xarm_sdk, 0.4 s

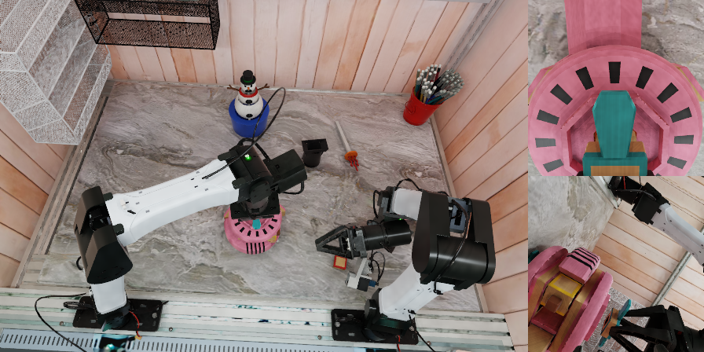R 153 -165 130, -15 97 -18, -48 9 87, 39. L 220 -9 156, 20 0 -98, 16 -99 3, 30. Camera -91 -30 853, 50 1 -86, 4 -100 2
right.set_servo_cartesian([152.8, -165.4, 130.4, 101.7, 27.1, -165.6])
right.set_gripper_position(365)
left.set_servo_cartesian([219.7, -9.2, 156.4, 178.0, -11.4, 9.6])
left.set_gripper_position(282)

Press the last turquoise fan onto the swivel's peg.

right.set_servo_cartesian([152.8, -165.3, 130.3, 101.7, 27.0, -165.6])
right.set_gripper_position(359)
left.set_servo_cartesian([222.5, -10.4, 157.3, 178.0, -11.6, 9.6])
left.set_gripper_position(176)
